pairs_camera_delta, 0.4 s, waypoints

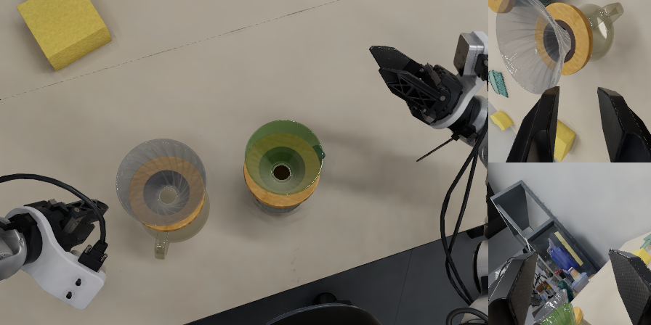R 162 -116 759, -84 -44 -32, -3 -55 83, 55. L -173 69 755, 45 -12 88, -58 71 40, 29. Camera 925, 0 -27 -96

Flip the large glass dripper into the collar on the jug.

R: position x=+0 y=+0 z=+0 grip=+1 | L: position x=-13 y=+2 z=-4 rotation rx=+0.2 ry=+0.1 rz=-0.3 grip=+1
